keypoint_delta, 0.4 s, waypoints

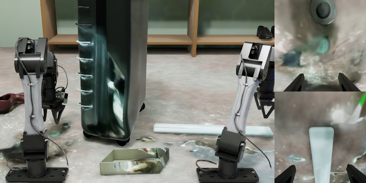R 532 557 1359, -1 100 -1, -9 -1 -100, 92. L -360 586 1330, 0 100 -1, 92 0 -39, 61. Camera 663, 0 33 94, 100 0 0

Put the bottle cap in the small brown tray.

R500500500500500504500500495 L519499548509501526491499496
